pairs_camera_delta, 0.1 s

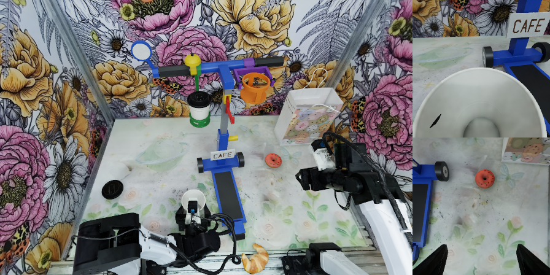R 351 127 707, -11 8 99, 98 -13 12, 81. L -47 256 798, -2 -62 79, 100 0 2, 78. Camera 860, 0 -64 -77

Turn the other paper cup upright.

R: position x=+1 y=+0 z=+0 rotation rx=-0.5 ry=+0.2 rz=+0.1 grip=+1 | L: position x=-4 y=+5 z=+4 rotation rx=+0.9 ry=-1.4 rz=-0.1 grip=-1
